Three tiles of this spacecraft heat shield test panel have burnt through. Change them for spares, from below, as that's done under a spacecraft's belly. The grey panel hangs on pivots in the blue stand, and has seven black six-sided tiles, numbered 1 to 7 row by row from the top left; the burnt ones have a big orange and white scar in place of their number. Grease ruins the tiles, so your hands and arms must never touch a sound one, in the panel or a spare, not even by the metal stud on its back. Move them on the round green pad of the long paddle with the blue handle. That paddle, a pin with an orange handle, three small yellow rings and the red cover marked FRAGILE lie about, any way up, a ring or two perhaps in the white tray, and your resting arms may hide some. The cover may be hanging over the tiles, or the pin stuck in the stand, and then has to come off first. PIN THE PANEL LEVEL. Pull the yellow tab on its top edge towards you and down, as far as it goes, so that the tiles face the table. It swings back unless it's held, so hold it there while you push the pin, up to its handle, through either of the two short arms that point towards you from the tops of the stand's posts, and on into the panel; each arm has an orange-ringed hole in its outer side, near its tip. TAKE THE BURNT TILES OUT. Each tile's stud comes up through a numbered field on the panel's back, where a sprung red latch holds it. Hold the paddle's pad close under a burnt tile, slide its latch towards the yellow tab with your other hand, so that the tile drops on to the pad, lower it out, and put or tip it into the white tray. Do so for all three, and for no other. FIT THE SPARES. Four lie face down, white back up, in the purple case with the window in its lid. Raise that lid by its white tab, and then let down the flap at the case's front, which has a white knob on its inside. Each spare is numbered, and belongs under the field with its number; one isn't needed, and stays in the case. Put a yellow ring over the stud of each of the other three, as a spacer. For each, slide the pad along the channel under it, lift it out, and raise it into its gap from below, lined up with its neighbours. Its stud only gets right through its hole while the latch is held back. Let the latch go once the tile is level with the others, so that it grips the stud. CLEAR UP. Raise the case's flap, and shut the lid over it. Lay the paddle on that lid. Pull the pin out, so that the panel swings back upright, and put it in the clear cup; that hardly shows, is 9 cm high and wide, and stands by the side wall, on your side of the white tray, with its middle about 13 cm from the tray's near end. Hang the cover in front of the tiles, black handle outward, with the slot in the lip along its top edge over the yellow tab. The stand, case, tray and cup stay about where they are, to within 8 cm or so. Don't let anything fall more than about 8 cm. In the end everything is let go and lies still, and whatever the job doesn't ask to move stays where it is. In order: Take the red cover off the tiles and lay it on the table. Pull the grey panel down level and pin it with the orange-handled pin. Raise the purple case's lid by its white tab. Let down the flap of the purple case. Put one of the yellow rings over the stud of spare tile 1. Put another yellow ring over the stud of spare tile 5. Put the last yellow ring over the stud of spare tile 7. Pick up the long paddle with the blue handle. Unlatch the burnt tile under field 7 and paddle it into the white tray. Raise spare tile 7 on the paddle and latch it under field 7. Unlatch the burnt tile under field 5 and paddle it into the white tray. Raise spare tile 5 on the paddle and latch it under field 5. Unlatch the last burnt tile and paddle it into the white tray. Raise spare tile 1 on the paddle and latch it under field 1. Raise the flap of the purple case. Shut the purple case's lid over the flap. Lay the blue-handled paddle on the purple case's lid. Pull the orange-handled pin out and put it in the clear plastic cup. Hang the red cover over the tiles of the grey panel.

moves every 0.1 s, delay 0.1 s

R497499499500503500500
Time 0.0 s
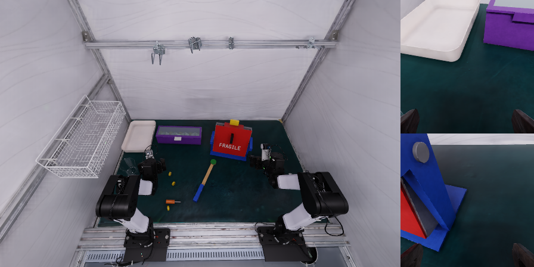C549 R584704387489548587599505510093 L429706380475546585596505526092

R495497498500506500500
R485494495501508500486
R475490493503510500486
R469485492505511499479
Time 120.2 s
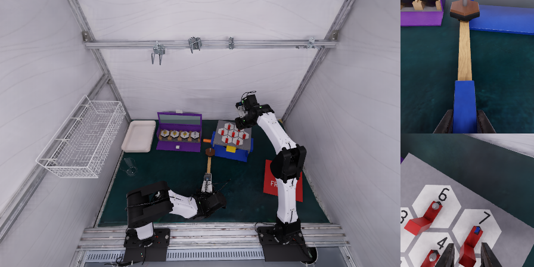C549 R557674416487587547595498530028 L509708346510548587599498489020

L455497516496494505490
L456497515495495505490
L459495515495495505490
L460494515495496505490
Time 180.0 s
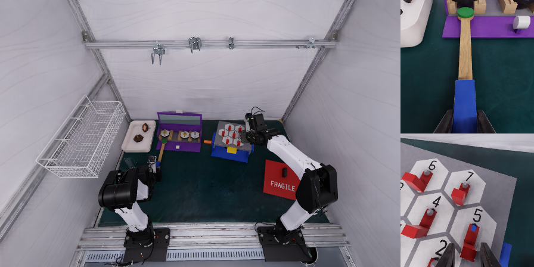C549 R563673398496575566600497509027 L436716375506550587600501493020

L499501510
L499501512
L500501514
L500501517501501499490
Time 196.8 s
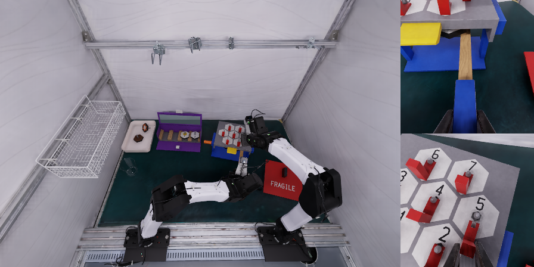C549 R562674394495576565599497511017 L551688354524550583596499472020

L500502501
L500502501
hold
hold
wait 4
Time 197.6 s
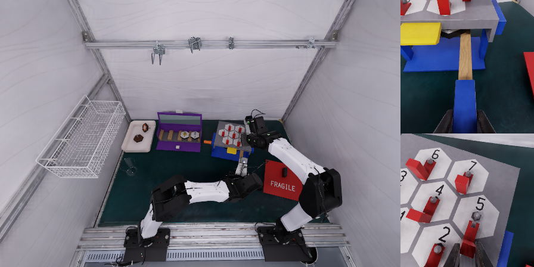C549 R562674394495576565599497511017 L551688354525550583596499472020

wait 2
R502499504
R503498507501501500500
R504498509
R504497511
R504497511
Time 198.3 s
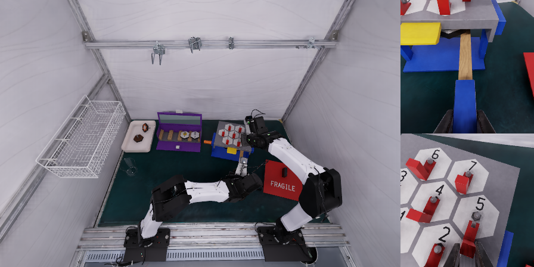C549 R562674394495576565599497511017 L551688354525549583596499472020

R504497511
R504497510502502500514
R504497510502502500511
R504498510502502500507
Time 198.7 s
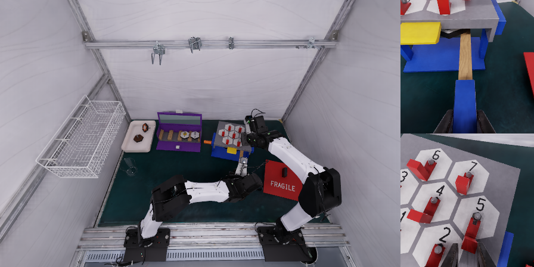C549 R562674394494576564599498512024 L551688354525549583596499472020

R507499510502503499500
R507500510502503499500
R507500510502503499500
R506501508502503498500
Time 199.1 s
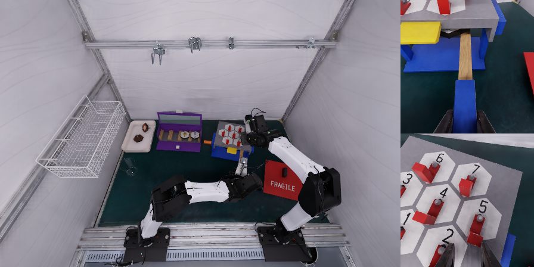C549 R561673395493576564599499512028 L551688354525549583596499472020

R505502505501503498500
R505497504502503499500
R505492503503502500500
R504485503504502500500 L500505500499500501490
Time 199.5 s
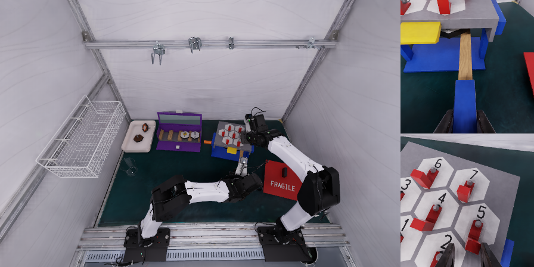C549 R562672397493575566599499512028 L551688354525549583596499472020

R503478502505502501500 L500509500499500502490
R504473498506503501500 L500517500499500504490
R505471493506504501500 L500525500498500506490
R501477488503507501500 L500528499497501507490
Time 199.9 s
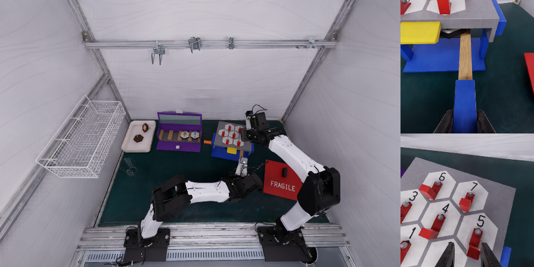C549 R561668399492572569599500511028 L552689354524548584596499473020

R497478486502511501500 L499529498496501508490
R483485480499516502500 L499523496495502507490
R474493475496520502500 L499519496495502506490
R485500479494518501500 L499515495495503505490
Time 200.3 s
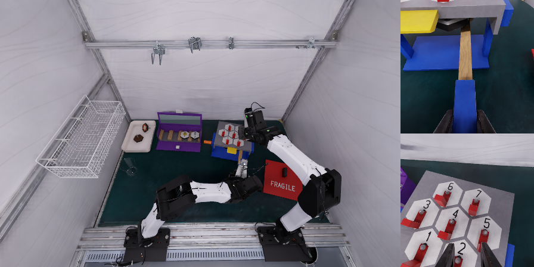C549 R555661397495568573600502505028 L552693355522548585597502474020

R488508481493519500500 L499514495495503505490
R491515481492520499500 L499514495495503505490
R489514480493520498500 L499514495495503505490
R491511480495515498500 L499514495495503505490
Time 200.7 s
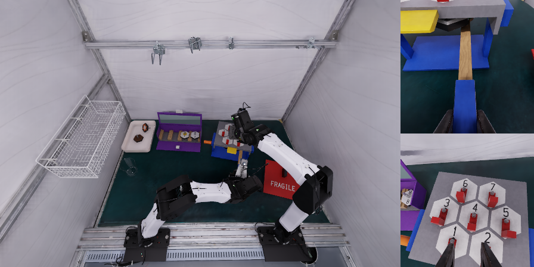C549 R545660394501570572600505493028 L552693355522548585597502474020

R498509483496514497500 L500513495495503504490
R503507486497513497500 L501509496496502503490
R502506488497512497500 L501505497498502501490
R500508487497509497500
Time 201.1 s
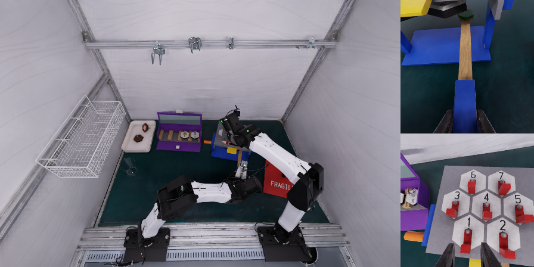C549 R539660391506571570599507485028 L551697354521552583596505472020

R502508488497508496500 L501498500
R506507490497507496500 L501497501
R506508492497506495500 L501497501
R506509492497504495500 L501497500
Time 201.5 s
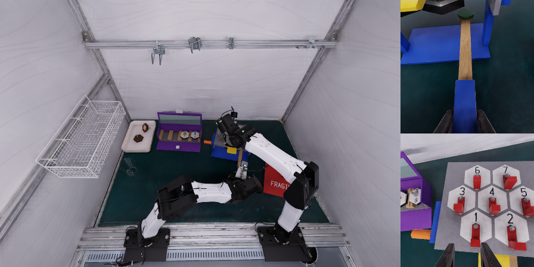C549 R535661390507571570598508482028 L551697354521553582596506471020

R504511492498503495500 L501497500
R504511492498502495500 L500497501
R506511493498503496500 L500498501
R508511494498503496500
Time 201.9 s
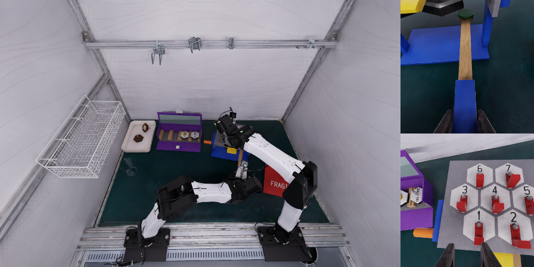C549 R534661389507571570598509482028 L552697354522553582596505471020

R509511494498503495500
R509511493497503495500
R510511493497503495500
R509511493497503495500
R509510493497503495500
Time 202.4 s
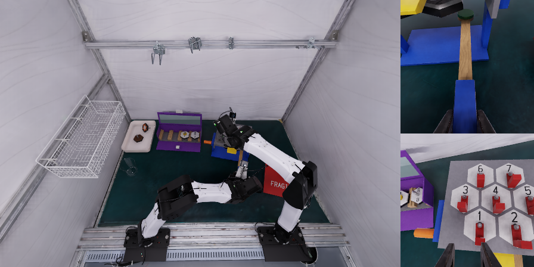C549 R534662389507571570598508482028 L552697354522552582596504471020

R507506494498503496500
R505504496499502498500
R503503498
R502502499
